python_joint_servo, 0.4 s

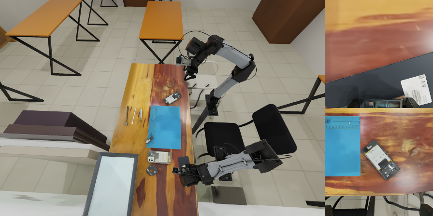R joints -13 78 97 -85 -5 -12, 273 -277 307, 43 -1 -90, -1 -100 0, 92. L joints 21 87 39 -33 5 26, 243 304 14, 19 -3 -98, -11 -99 0, 49. Camera 399 325 881, 2 -50 -87, -100 -5 0
right.servo_j([-0.235, 1.355, 1.698, -1.478, -0.093, -0.201])
right.gripper.move(0.092)
left.servo_j([0.359, 1.511, 0.675, -0.568, 0.091, 0.460])
left.gripper.move(0.049)

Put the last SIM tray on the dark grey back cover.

left.servo_j([0.341, 1.396, 0.685, -0.580, 0.084, 0.440])
left.gripper.move(0.048)
